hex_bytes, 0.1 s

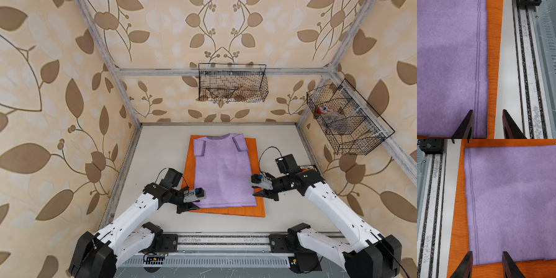R 198 731 300, -68 73 9, 9 -4 100, 31. L -57 787 260, 71 71 -2, 4 -7 -100, 31. Camera 913, -1 78 63, 100 1 0

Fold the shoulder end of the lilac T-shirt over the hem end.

7827FB88182B7F6810A83800800800800800800A9E
